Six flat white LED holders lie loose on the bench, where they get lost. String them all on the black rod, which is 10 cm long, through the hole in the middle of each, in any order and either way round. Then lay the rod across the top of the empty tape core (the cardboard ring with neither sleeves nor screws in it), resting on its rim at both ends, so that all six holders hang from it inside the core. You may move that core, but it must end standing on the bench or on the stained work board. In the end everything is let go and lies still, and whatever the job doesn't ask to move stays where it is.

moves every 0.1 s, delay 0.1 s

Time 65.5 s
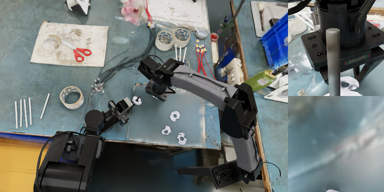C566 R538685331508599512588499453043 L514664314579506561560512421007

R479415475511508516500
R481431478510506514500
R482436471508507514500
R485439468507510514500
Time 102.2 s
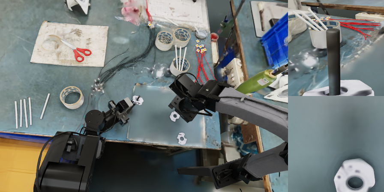C566 R557674309495599514577513438054 L514664314579507561560512421007

R502509500498501496500
R502509500498501496500
R502510500498501496500
R502509500498501496500
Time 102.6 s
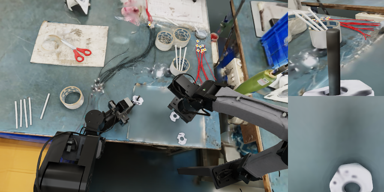C566 R557676308497599512578510438054 L514664314579507561560512421007

R502507500499501497500
R502508500499501497500
R502508500499501497500
R502508500498501496500
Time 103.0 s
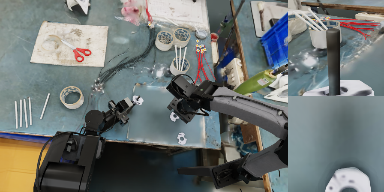C566 R558678308498599511578508438054 L514664314579507561560512421007

R503510499498501496500
R503510499498501496500
R503507500499501496500
R503509499498501496500
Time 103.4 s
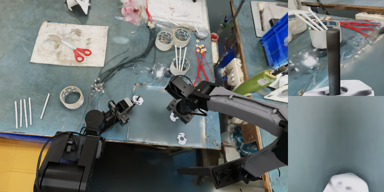C566 R558680308500600509578505437054 L514664314579507561560512421007

R503510499498501496500
R503508499498501496500
R503508499498501496500
R503509499498501496500
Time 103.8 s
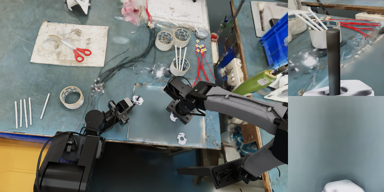C566 R558683307502600507578502437054 L514664314579507561560512421007

R503508500499501496500
R503508500499501496500
R503507500499501496500
R503508499498501496500
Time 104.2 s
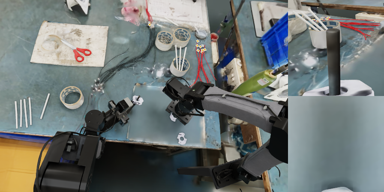C566 R559685307504600505578500437054 L514664314579507561560512421007

R504508499498501496500
R504508499498501496500
R500500500500500500500
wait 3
R500500500500500500495
R500501500500500500495
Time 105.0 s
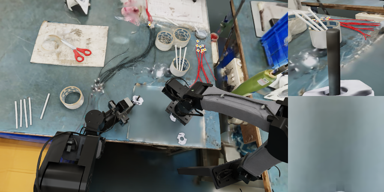C566 R559686307505600504578499437053 L514664314579507561560512421007

R501500499500500500492
R502500499499500499492
R502501499499500499492
R501500499500500499492
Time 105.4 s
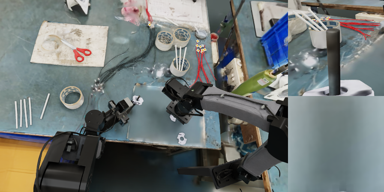C566 R559686307505600505578499438043 L514664314579507561560512421007

R501500499500500499492
R501500499499500499492
R501500499499500499495
R501500499500500499495
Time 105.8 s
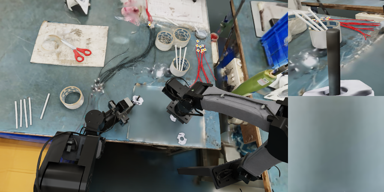C566 R559686307505600505578499438039 L514664314579507561560512421007

R501500499500501499506
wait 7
R498488501502500503500
R495475504505500506500
R482458506508501509500
R470442508511501511500
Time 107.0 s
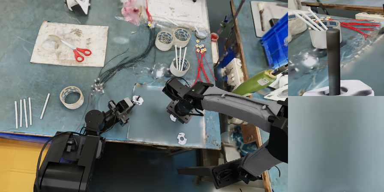C566 R558684307503600506578501438039 L514664314579507561560512421007

R457437508510501510500
R450437504509501508500
R451443499507502506500
R456452497505503503500
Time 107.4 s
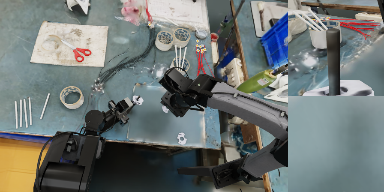C566 R543665311489598517576520438039 L514664314579507561560512421007

R459461498503504502500
R459462500503504502500
R459461501504504504500
R459460501505504505500
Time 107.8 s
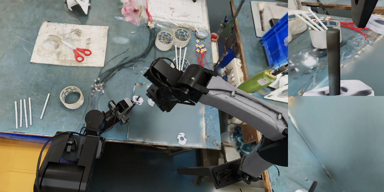C566 R526651313481596523573529438039 L514664314579507561560512421007

R471475499503504502500
R482489498502503499500
R493501497500503496500
R496503498500502496500
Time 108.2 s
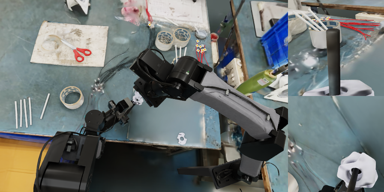C566 R515642313476593527569536437039 L514664314579507561560512421007

R496504498501501497500
R497505498501500497500
R497506498501500497500
R497509499500500497500
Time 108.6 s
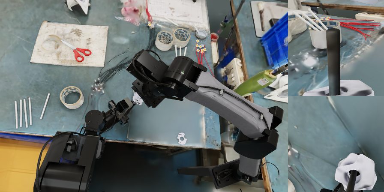C566 R515643313479594526569533436039 L514664314579507561560512421007

R497507499
R497503499
R497501499
R497500499
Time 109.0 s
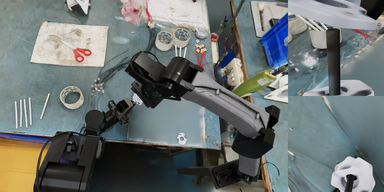C566 R515645313480595525570532435039 L514664314579507561560512421007

R497500499
R497500499
R497500499
R497500499
R497500499
R498499499
R498499499
R498499499
R498499499
R498499499
R498499499
R498499499
R498499499
R498499499
R498499499
R498499499
R498500499
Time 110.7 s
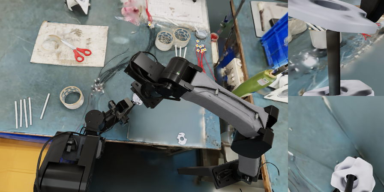C566 R515645313481595526570532436039 L514664314579507561560512421007

hold
hold
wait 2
R500501501501500499500 L500500500499500499494
R500502502 L500500500498500498494
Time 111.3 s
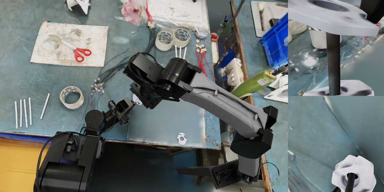C566 R514645313481595526570532436039 L514664314579507561560512421007

R501503503501500498500 L500500500497500497494
R501503503 L500500500496500496494
R501501502 L500500500497500497494
L501500500498500498494
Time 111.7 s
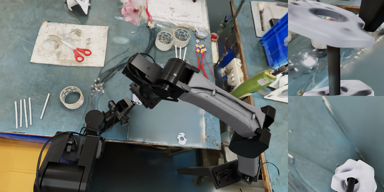C566 R514646314483595527570531436039 L514663314579506561560510421007

hold
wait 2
R501500501
hold
R500502501
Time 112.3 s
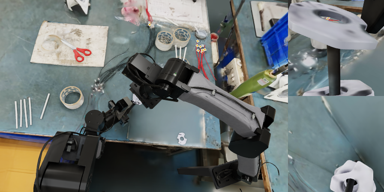C566 R514646314483595527570531436039 L514663314579506561560508421007

R500504501500500499500
R500506501
R500509501500500498500
R499511501499500497500
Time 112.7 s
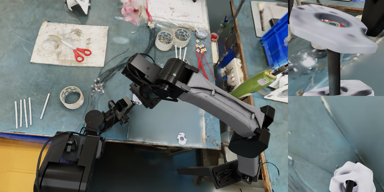C566 R514647314483595527570531436039 L514663314579506561561508421007

R499513501499500497500
R499511500
R500505500
hold
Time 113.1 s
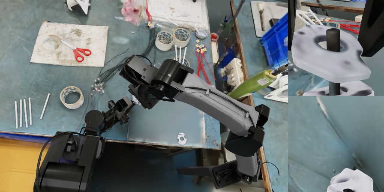C566 R514650314486595527571529436039 L514663314579506561561508421007

hold
hold
hold
hold
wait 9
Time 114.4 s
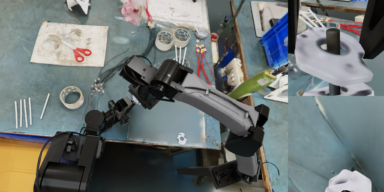C566 R514650314486595526571528436039 L514663314579506561561508421007

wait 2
R498503500
R497506500499500499500
R497505500499500499514
R497503500500500500514
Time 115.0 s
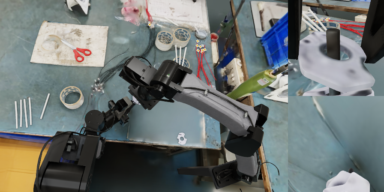C566 R514652314487596526571527435041 L514663314579506561561508421007

R498499500500500500509
R498496500
R498495500
R498495500
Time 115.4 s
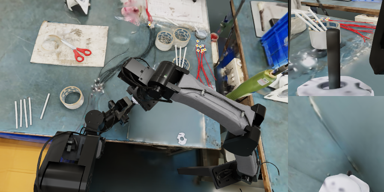C566 R514653314488596525572526435052 L514663314579506561561508421007

R507493510
R516492520
R529488517500498501500
R541483512500495502500
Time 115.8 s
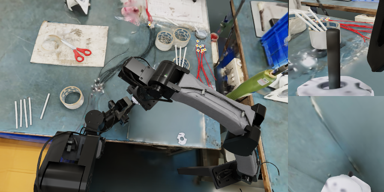C566 R515653315489596525572525436052 L514663314579506561561508421007

R537476506500494505500
R526466492502492510505
R519469481502490512505
R522478471501489510500
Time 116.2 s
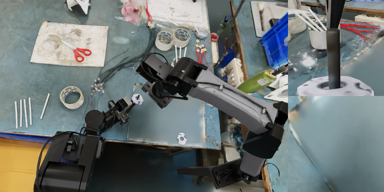C566 R529653315491597523575522438055 L514663314579506561561508421007

R521484470500489510500
R520488470501489510500
R519490470501489511500
R518494470501489511500
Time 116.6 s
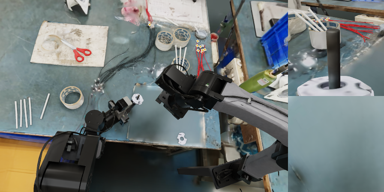C566 R541653305488597521580522444056 L514663314579506561561508421007

R517496470501489511500
R516498471501489511500
R516502472501489510500
R516505472501489510500
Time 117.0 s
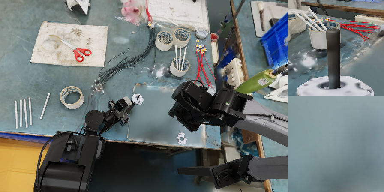C566 R551656296483597519583525450056 L514663314579506561561508421007

R516506473501489510500
R513510476500490508500
R508510481499491507500
R503509485499493506500
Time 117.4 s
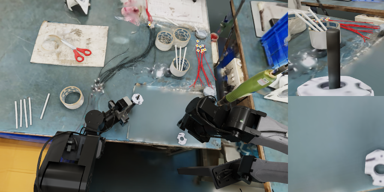C566 R560662287480596517586526456056 L514663314579506561561508421007

R499509489498494505500
R496506492498495504500
R494505495497496503500
R494504495497496503500
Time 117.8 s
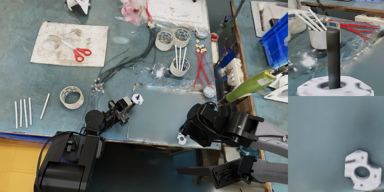C566 R563667284481597515588524458056 L514663314579506561561508421007

R494506495497497501500
R495507495496497500500
R495507496496497500500
R495506496496498500500
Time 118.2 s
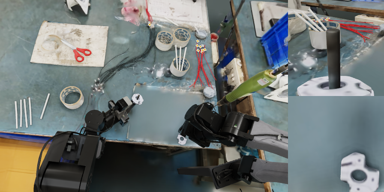C566 R563670284483598513589520459056 L514663314579506561561508421007

R495505496497498501500
R495502496497498502500
R495500496497498503500
R494498496498498503500
